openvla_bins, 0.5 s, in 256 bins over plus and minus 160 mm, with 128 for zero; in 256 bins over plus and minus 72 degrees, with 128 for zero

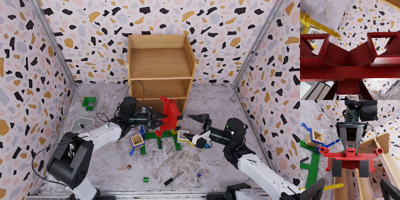R 170 115 756, -90 -27 36, 12 -92 -37, 89. L 66 90 792, 97 4 25, 13 -92 -37, 26. Camera 883, 2 -64 -77

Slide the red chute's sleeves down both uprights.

115 121 133 130 128 131 255 128 128 128 128 128 128 37
